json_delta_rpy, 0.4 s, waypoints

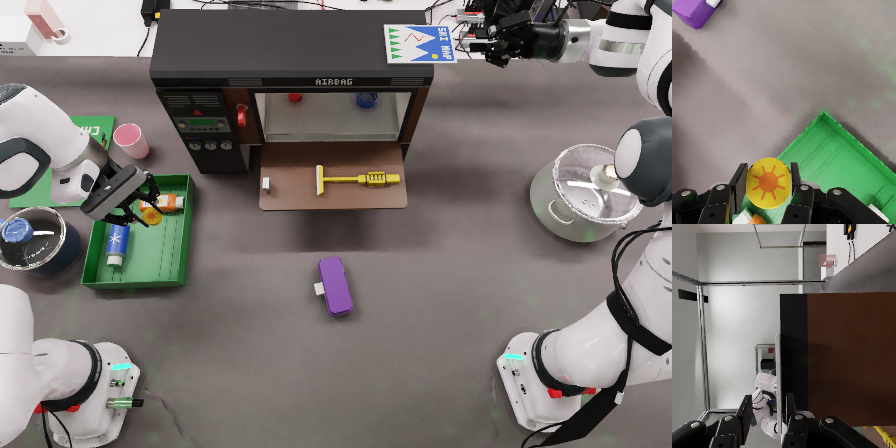R 647 -351 405, -1 100 0, 0 0 -100, 32. L 319 380 216, -17 -31 -94, -72 69 -10, 39. Camera -57 0 1049, 39 -4 -92, -3 -100 3

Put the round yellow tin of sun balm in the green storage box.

{"right": {"position": {"x": 1.9, "y": 1.5, "z": -3.7}, "rotation": {"roll": 0.0, "pitch": 0.0, "yaw": 0.2}, "grip": 0.36}, "left": {"position": {"x": -4.7, "y": 48.8, "z": -62.8}, "rotation": {"roll": -4.0, "pitch": 7.2, "yaw": -31.0}, "grip": 0.24}}
